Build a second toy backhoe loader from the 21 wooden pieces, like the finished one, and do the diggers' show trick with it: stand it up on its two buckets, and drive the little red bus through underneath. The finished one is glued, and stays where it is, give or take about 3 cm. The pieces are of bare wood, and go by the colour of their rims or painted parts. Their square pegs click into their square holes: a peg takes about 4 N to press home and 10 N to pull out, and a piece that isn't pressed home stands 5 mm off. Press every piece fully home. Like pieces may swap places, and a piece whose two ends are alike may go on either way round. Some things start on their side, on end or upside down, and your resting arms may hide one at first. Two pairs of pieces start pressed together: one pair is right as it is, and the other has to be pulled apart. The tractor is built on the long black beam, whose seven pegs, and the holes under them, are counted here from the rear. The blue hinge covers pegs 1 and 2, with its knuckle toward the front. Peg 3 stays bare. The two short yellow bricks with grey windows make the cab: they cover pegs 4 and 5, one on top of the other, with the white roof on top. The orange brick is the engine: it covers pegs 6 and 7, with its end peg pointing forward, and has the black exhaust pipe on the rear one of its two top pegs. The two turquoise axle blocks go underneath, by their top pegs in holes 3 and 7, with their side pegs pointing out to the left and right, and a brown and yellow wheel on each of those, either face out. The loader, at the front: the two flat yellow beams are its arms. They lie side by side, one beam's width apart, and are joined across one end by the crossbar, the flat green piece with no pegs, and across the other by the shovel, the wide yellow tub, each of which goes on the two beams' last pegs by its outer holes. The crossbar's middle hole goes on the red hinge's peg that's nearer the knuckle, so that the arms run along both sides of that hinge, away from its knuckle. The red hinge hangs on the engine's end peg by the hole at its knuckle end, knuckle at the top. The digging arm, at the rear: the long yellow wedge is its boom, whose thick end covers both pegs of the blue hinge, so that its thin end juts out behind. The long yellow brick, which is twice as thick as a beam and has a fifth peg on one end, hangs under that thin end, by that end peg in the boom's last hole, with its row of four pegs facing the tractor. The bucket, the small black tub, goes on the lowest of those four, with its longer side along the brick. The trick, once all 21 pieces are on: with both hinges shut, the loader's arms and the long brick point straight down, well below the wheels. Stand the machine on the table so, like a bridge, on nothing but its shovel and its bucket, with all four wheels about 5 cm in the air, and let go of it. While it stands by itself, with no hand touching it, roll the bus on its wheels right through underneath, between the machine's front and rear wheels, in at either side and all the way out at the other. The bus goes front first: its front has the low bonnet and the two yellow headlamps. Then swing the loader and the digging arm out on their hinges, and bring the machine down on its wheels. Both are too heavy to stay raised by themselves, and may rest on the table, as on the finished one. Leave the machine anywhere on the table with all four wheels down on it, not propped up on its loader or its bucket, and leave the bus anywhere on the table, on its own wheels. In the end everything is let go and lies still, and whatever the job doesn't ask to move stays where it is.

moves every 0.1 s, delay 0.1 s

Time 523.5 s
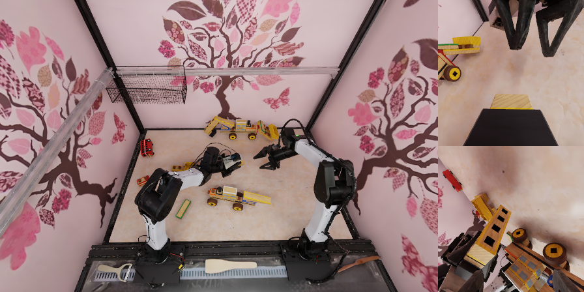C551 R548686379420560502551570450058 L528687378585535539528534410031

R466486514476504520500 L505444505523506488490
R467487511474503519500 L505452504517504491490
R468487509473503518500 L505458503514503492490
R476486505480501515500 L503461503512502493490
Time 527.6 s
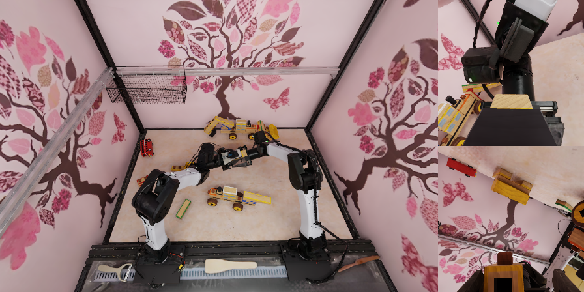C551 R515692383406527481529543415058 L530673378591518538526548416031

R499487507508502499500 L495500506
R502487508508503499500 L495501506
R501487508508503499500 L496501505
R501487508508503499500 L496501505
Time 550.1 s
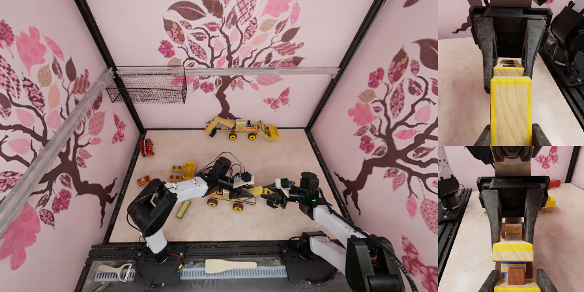C551 R548680334403514519519499598031 L540683335591537482481499402031

R499504500
R499505499
R499505499
R499505499
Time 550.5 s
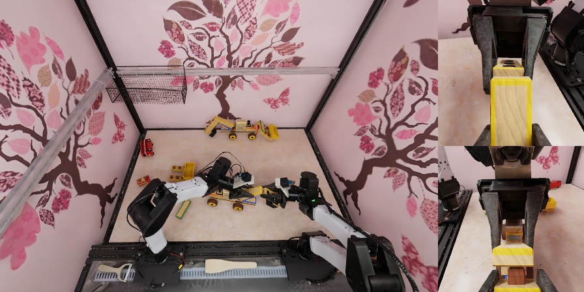C551 R548679334403514519519499598031 L540683335591537482481499402031

R499505499
R499506498498500499490
R499505498
R499505498
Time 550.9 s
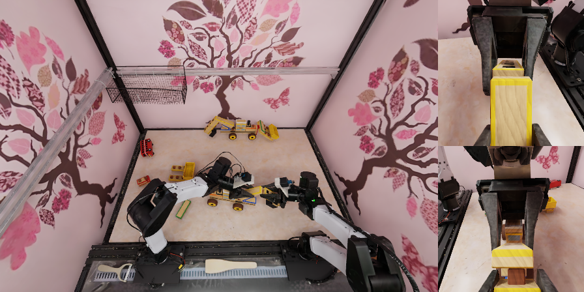C551 R547679334403514519519500598031 L540683335591537482481499402031

R500505498
R500505498
R500504498
R500504498
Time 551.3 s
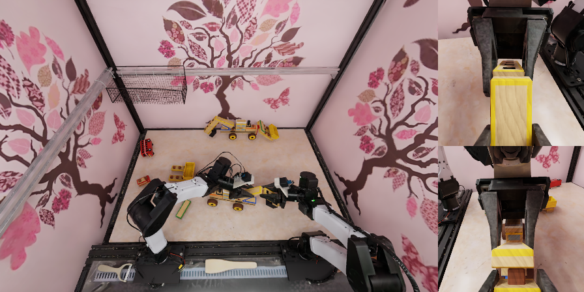C551 R547680334403515519519500598031 L540683335591537482481499402031

R500503498
hold
hold
hold
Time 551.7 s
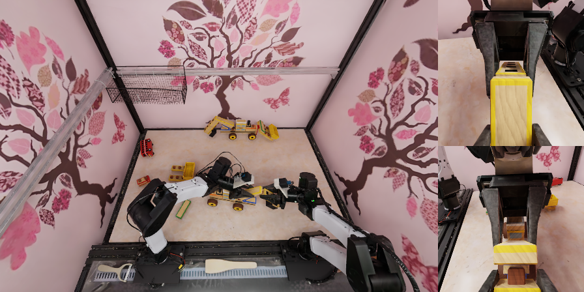C551 R547681333403515518519501598031 L540683335591537482481499402031

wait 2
R501499501
hold
R500499501
R499498500501499501490
R500498501
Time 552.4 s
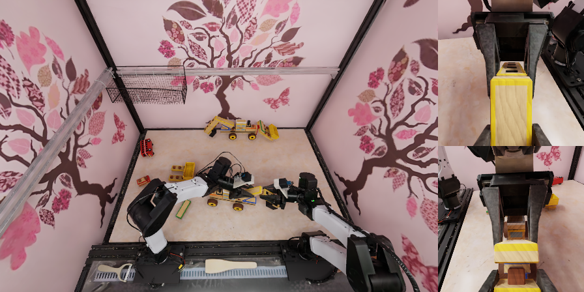C551 R547681333403515518519502598031 L540683335591537482481499402031

R499497501
R499497500
R499496500
R499496500
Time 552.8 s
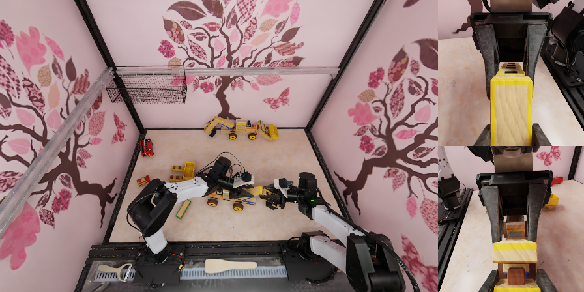C551 R547681333403515518519501598031 L540683335591537482481499402031

R499497499
R499498499
R499498499
R499498499
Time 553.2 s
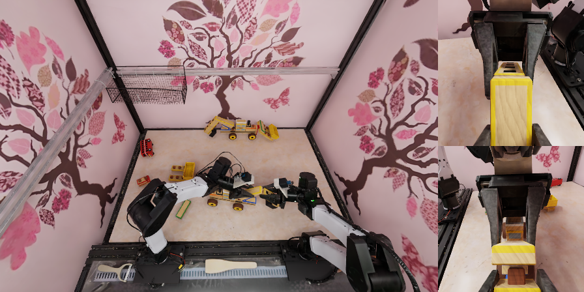C551 R547681334403515518519500598031 L540683335591537482481499402031

R499498499
R498498499
R498498499
R499498500
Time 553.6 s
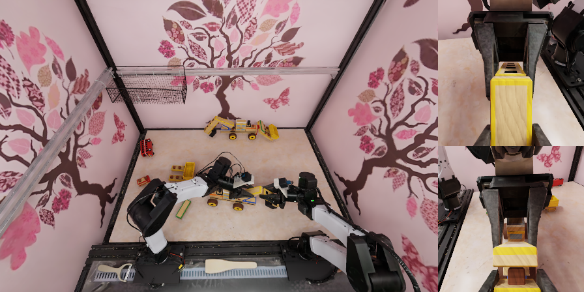C551 R547680333403515517518501598031 L540683335591536482481499402031

hold
R499498501
R499498501
R499498501
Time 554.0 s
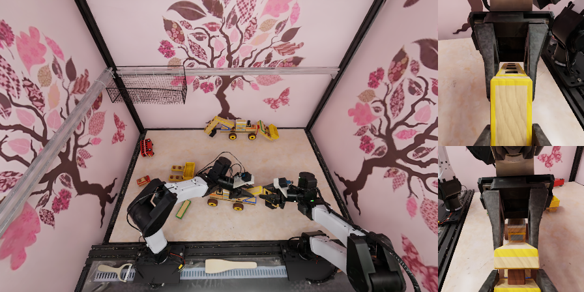C551 R546680333403514517518502598031 L540683335591536482481499402031

R499498501
R498498501
R498498501
R498497501
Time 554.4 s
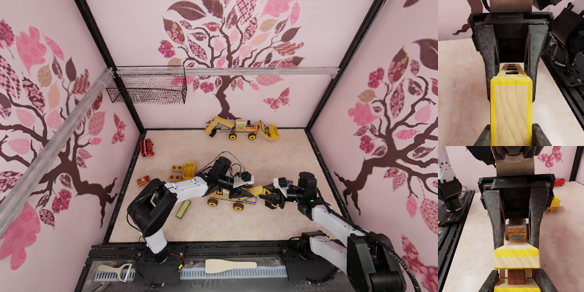C551 R546680333403515517518502598031 L540683335592536482481500402031

R498498501
R496492501504501500490 L500503498
R494485501506500500490 L501505496499500502490
R495488501505500500490 L501506496
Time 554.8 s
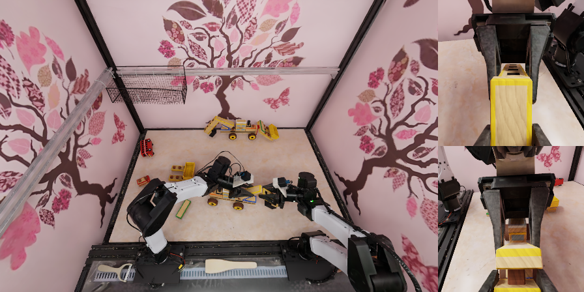C551 R546680334403516519520501598031 L539682336592535482481500402031

R495492500503498501490 L502508495498500503490
R495492499503497502490 L502512493498500504490
R495490499504496502490 L502514492497500505490
R494487498506495502490 L502517491497500506490
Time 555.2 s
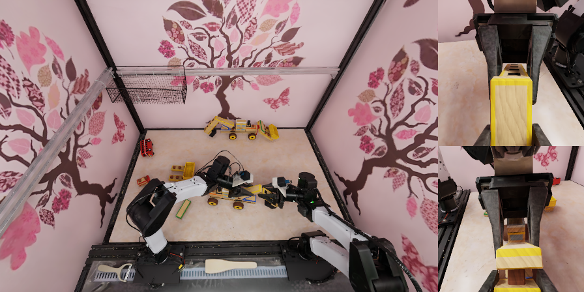C551 R545679334403516520521502598031 L539682336592535483481500402031

R494484498508494503490 L502520490496500507490
R494485498508494503490 L502520490496500507490
R494485498508494503490 L502520490496500507490
R494484498508494503490 L502520490496500507490
R494484498508494503490 L502520490496500507490
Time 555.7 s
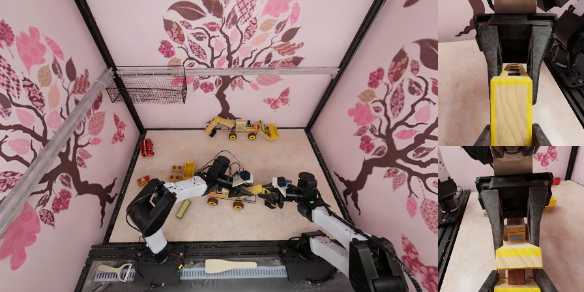C551 R545679334403516520521502598031 L539682336592535483482500402031

R494484498508494503490 L502520490496500507490
R494484498508494503490 L502520490496500507490
R494484498508494503490 L502520490496500507490
R494484498508494503490 L502520490496500507490
R494484498508494503490 L502520490496500507490
R494484498508494503490 L502520490496500507490
R495487499506495502490 L502515492497500505490
R496490499505496502490 L502511494498500504490
R497492499504497501490 L502508496499500503490
R497493500503498501490 L502505497499500502490
R498495500503498501490 L502503498500500501490
R500497500502498501490 L502504498
R502499499 L501505498
R503501499 L501505498499500502490
R503500499 L501505498
R502500498 L501505498
R502500498 L501505498
R502500498 L501505498
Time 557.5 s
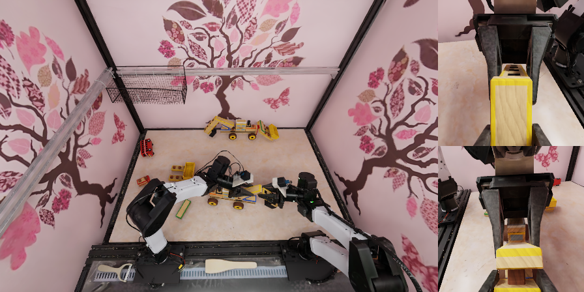C551 R545679334403516520520500598031 L539682336592535483481500402031

R502500499 L501505498
R501501499 L500506499
L500506499
L499505500
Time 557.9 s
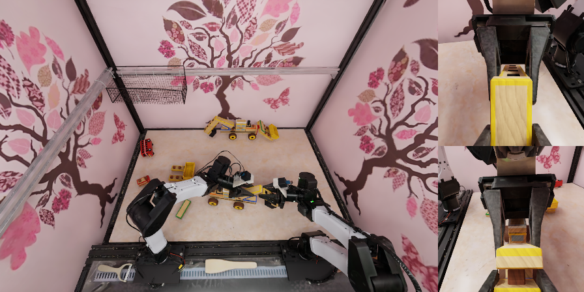C551 R546679333403515518518500598031 L540682336592535482481501402031

L499505500
L499505500
L499505500
L499504500
L499504500
L499504500
L499504500
L499503500
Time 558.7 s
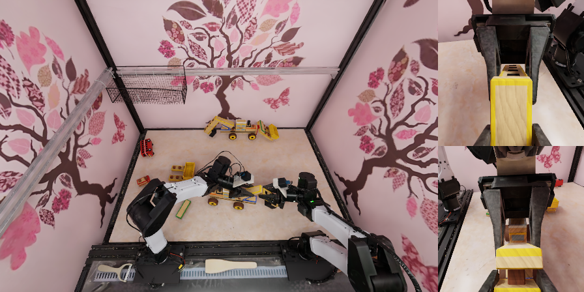C551 R546680333403515518518501598031 L540682336592536482481500402031

L499503500
L499503500
L499503500
L499503500
L499503500
L500503500
L499503500
L499503500
L499502500
L499502500
R504499501 L500502498
R508500501503500501490 L501502497
R508503499501500500490 L501502497
R505506497499499500490 L501498495
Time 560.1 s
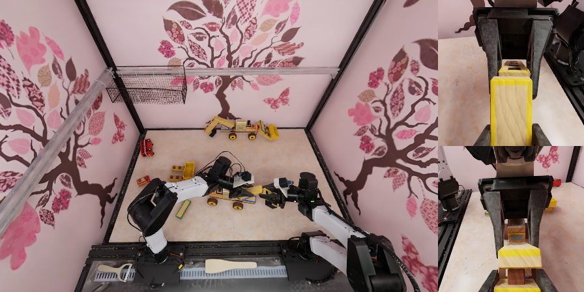C551 R548680334403514519519498598031 L540684336591537484482500402031

R502507496497499500490 L500498495
R501506497496500500490 L500498495
R504501502498501499490 L500498495
R507498506500502498490 L500498495
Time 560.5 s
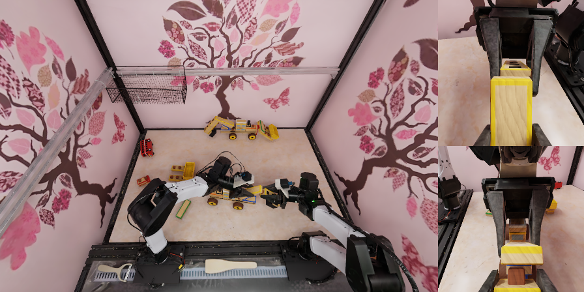C551 R548680333403513518518498598031 L540684336591537484482500402031

R508495508501503498490 L500498496
R506497506500502498490 L500498496
R503505500497501498490 L499498496
R501509496495501498490 L499498496
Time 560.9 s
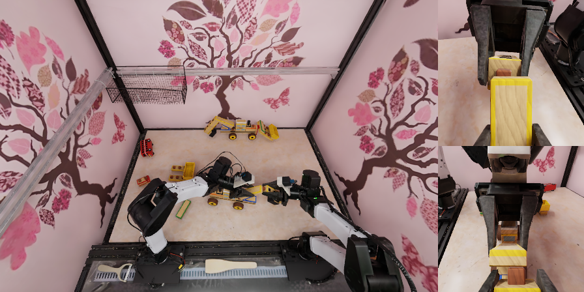C551 R549677336403514521520493598031 L540684336591537484482500402031

R501512495493501499490 L499499496
R500513494493501499490 L499499497
R500512494493501499490 L499499497
R499512494493500499490 L499499497
